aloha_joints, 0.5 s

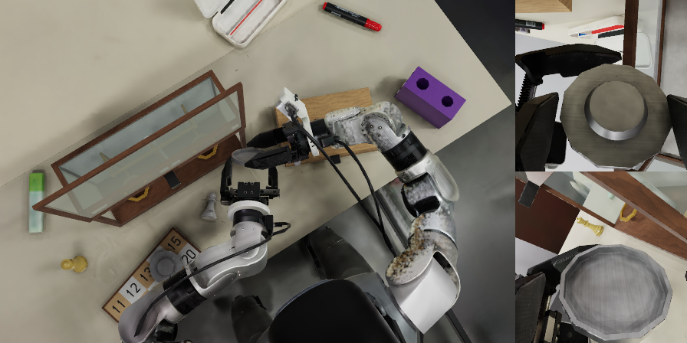R joints -36 -44 5 8 87 64 28, 305 -64 133, 32 93 -20, 46 -33 -82, 78. L joints -66 39 -65 -30 93 -21 -60, 298 -52 127, 76 -51 -41, 55 83 -2, 61. Camera 151 26 952, 15 -10 -98, -54 -84 0
[-1.151, 0.681, -1.137, -0.518, 1.618, -0.374, -1.047, 0.74, -0.624, -0.767, 0.082, 0.143, 1.525, 1.109, 0.494, 0.96]

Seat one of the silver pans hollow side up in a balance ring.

[-1.151, 0.681, -1.137, -0.518, 1.618, -0.374, -1.047, 0.66, -0.629, -0.745, 0.091, 0.143, 1.535, 1.103, 0.463, 0.75]
